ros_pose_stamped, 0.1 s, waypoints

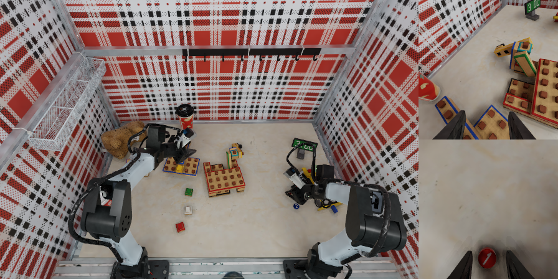R 308 -304 20, 45 36 -82, 63 -77 0, 39. L 434 134 181, 51 -69 -51, -84 -52 -15, 47. Camera -122 57 899, 64 0 -77, -1 -100 -1
right_pose: {position: {x: 0.3084, y: -0.3037, z: 0.0203}, orientation: {x: -0.898, y: -0.320, z: -0.285, w: 0.101}}
right_gripper: {position: 0.0390}
left_pose: {position: {x: 0.4339, y: 0.1344, z: 0.1807}, orientation: {x: 0.739, y: -0.457, z: 0.460, w: 0.182}}
left_gripper: {position: 0.0473}

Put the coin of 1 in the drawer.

right_pose: {position: {x: 0.3053, y: -0.3033, z: 0.0177}, orientation: {x: -0.899, y: -0.319, z: -0.283, w: 0.102}}
left_pose: {position: {x: 0.4344, y: 0.1346, z: 0.1800}, orientation: {x: 0.740, y: -0.456, z: 0.460, w: 0.181}}
left_gripper: {position: 0.0477}
